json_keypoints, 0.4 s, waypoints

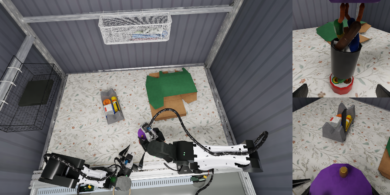R 144 -35 212, 68 53 -51, 61 -79 -1, 64. L 89 16 108, 86 -50 -12, -50 -86 0, 88. Camera -87 -37 962, 51 -2 -86, -7 -100 -1
{"right": {"points": [62.8, -98.5, 273.0, 118.2, -1.6, 212.2, 169.6, -67.8, 211.4]}, "left": {"points": [-13.5, 75.8, 121.8, 62.2, -30.9, 107.6, 116.7, 62.4, 107.5]}}

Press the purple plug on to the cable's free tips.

{"right": {"points": [61.8, -97.8, 253.0, 129.2, -19.6, 188.3, 155.4, -52.8, 189.3]}, "left": {"points": [-13.4, 75.8, 121.8, 62.2, -31.0, 107.6, 116.8, 62.6, 107.4]}}
